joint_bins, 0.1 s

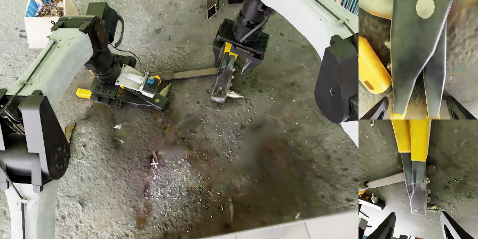R joints 17 152 147 -83 -20 44, 469 -103 69, -7 35 -94, -47 -84 -28, 62. L joints -16 146 128 -66 1 102, 493 164 17, 9 -5 -100, -88 47 -10, 80. Camera 3 -3 718, 48 5 -88, -15 -98 -14

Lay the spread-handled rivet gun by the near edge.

128 128 128 128 128 128 166 128 128 128 128 128 128 102
